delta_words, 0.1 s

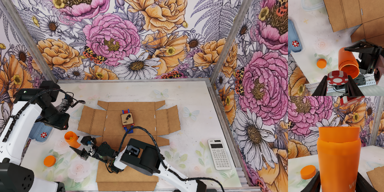R -345 791 351, -92 -15 36, 37 -1 93, 53. L -370 672 376, 0 99 10, 96 4 -29, 32. Camera 897, 0 77 63, 100 0 0

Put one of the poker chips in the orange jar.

R right 0 close 41 L right 11 up 10 near 18 tipaway 1 ccw 2 tipright 1 close 4
